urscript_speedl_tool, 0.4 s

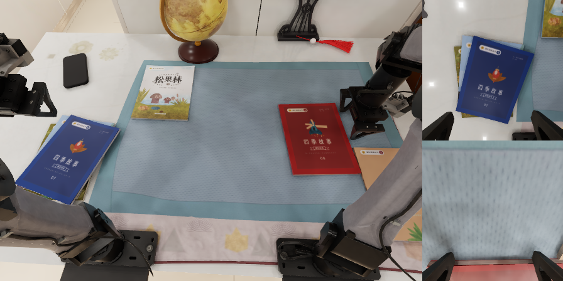R 377 530 372, 0 100 0, 0 0 -100, 92. L -389 368 299, 2 97 25, 100 -1 -5, 91. Camera 545, -2 86 51, 100 2 0

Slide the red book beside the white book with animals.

speedl(in_tool([-0.031, -0.001, 0.001, 0.00, 0.00, 0.00]), a=5) # right
rq_move(0) # right
speedl(in_tool([0.000, 0.000, 0.000, 0.00, 0.00, 0.00]), a=5) # left
rq_move(0) # left
